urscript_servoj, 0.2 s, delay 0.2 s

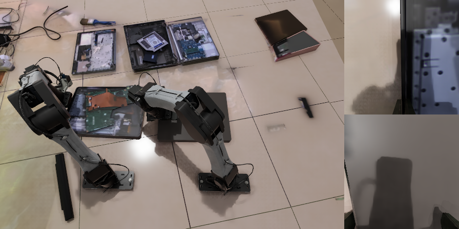R joints 50 118 84 -61 23 54, 280 6 35, 24 -31 -92, -8 -95 30, 92. L joints 39 115 84 -52 7 44, 325 468 44, 17 -1 -99, -9 -100 0, 5. Camera -146 -41 847, 47 2 -88, 2 -100 -1
servoj([0.8791, 2.0631, 1.4709, -1.0704, 0.3936, 0.9367]) # right
rq_move(0) # right
servoj([0.6769, 2.0082, 1.4714, -0.9114, 0.1143, 0.7652]) # left
rq_move(242) # left

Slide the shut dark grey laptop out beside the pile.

servoj([0.8018, 2.0066, 1.3645, -1.0748, 0.5360, 0.9057]) # right
servoj([0.6762, 2.0235, 1.4844, -0.9340, 0.1144, 0.7689]) # left
rq_move(255) # left
